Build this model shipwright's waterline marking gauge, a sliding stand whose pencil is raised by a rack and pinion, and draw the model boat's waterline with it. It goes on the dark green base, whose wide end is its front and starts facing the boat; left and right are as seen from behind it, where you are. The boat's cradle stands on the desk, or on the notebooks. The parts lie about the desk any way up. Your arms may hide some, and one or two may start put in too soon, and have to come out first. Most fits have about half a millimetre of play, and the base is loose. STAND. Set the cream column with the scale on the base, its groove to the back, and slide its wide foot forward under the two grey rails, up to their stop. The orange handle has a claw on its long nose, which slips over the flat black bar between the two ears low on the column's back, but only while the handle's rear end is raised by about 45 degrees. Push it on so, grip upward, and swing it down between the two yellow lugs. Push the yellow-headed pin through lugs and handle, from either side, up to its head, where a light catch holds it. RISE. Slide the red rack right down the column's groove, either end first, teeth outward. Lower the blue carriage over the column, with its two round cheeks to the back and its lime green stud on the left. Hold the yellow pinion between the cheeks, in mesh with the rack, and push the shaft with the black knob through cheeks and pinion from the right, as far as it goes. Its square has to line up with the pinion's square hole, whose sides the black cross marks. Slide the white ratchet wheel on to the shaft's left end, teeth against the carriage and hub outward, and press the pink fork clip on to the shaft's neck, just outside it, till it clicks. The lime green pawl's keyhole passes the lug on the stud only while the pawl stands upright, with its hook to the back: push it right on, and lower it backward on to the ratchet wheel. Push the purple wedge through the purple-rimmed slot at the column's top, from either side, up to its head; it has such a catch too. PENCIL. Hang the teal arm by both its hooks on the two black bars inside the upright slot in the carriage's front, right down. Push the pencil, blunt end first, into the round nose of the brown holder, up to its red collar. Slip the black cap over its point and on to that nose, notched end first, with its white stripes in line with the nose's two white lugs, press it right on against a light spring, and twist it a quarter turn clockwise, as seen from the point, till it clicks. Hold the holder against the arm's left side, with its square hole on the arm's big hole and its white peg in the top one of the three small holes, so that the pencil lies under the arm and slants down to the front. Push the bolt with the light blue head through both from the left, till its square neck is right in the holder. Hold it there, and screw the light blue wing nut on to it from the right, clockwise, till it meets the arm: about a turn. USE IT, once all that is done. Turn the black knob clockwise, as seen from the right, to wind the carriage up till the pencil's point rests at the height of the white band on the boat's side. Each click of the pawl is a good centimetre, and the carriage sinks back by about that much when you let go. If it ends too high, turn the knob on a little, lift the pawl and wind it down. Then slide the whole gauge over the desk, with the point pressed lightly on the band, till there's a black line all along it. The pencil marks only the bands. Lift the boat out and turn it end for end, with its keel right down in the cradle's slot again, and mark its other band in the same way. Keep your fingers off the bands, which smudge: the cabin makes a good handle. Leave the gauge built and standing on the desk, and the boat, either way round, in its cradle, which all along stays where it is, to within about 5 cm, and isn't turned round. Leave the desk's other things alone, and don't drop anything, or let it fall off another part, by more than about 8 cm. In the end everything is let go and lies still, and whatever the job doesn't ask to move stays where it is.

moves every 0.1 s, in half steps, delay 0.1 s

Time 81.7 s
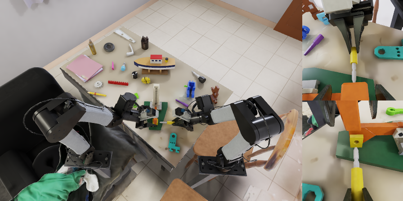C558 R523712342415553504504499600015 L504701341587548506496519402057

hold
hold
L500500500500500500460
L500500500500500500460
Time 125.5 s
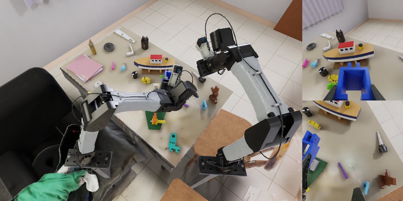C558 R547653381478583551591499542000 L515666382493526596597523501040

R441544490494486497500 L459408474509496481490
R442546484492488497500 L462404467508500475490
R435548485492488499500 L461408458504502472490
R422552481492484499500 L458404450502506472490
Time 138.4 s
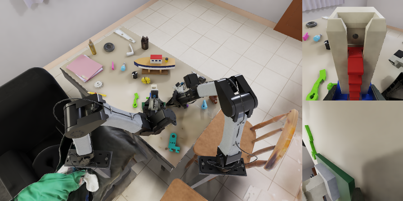C558 R517716372425566504566575493000 L499687365498525597600500502040

L500510498
L500510498
L500510498
L500510498
L500510498
L500510498
L500510500
L500510500
L500510500
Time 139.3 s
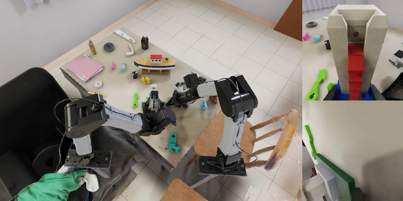C558 R517716372425566504566575493000 L499687365498525597600500502040

L500510500
L500508500
L500508500
L500504500498502500514
L500500500500500500500
L502490500502498498494
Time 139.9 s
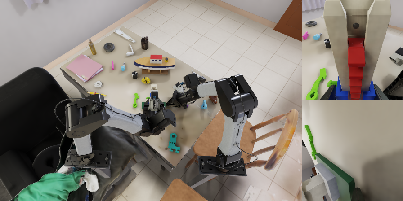C558 R517716372425566504566575493000 L499690364499527596600503501053

L504476503505496493487
L503474505505496493507
L503474505505496493513
L503474505505496493507
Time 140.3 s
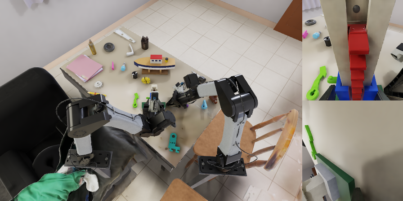C558 R517716372425566504566575493000 L499690364499527596600504500053

L503474505505496493500
L503474505505496493500
L503474505505496493500
L503474505505496493500
L503476505505498493500
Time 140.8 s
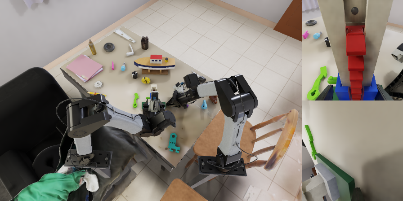C558 R517716372425566504566575493000 L499690364498526596600504501053

L505476478503498492500
L506474454501500492500
L526470445496504483500
L541468449494506471500
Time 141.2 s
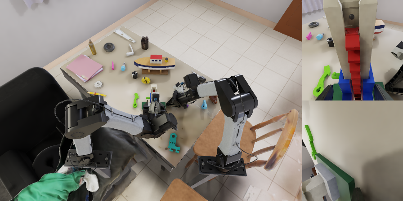C558 R517716372425566504566575493000 L500688359498527596600508500053

L562470462485510460500
L575476468478514455500
L587482470472520456500
L591486466467524459500
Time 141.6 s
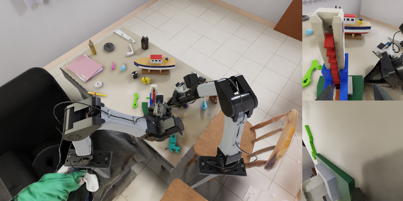C558 R517716372425566504566575493000 L510682354508533594599489495053

L569494471474520472500
L569494469472520472500
L575492466470522472500
L563494470475518476500
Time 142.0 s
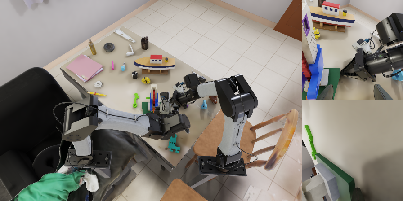C558 R517716372425566504566575493000 L520679351521542588596473490053

L554490491473514478494
L545490512469508479494
L535478539469500476500
L520480563469492478500
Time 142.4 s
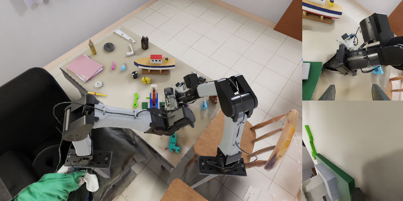C558 R517716372425566504566575493000 L527672353530548582591460491048

L507492566470492484500
L503494565472490484500
L497496562472490484500
L495494566472488482500
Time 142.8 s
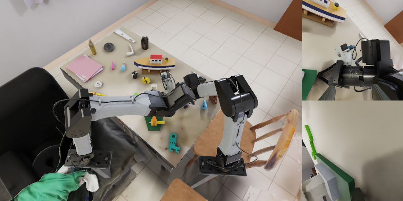C558 R517716372425566504566575493000 L524666365526555579588452504048

L500502544480494487500
L496502542480494485500
L487502547478492487500
L482492560476488485500
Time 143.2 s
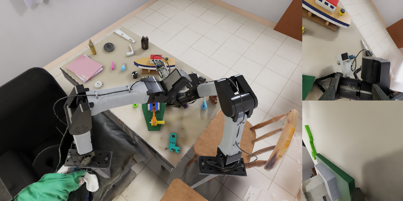C558 R517716372425566504566575493000 L521662374525560576583446515048

L489498547482492485500
L490498541482492485500
L482500542478492485500
L473488553476488481500
